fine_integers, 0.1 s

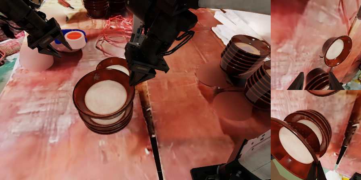R 237 -60 183, -5 38 -92, 7 -92 -39, 2. L 422 158 156, 14 -42 -90, 32 -84 44, 43. Camera -16 -14 465, 62 -13 -78, -13 -99 7
23656,-5958,18303,-27423,-1127,492,249,42202,15784,15594,26468,4757,908,4289

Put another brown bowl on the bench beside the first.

23442,-5343,20523,-27079,-1230,592,0,42193,15786,15589,26473,4762,891,4318
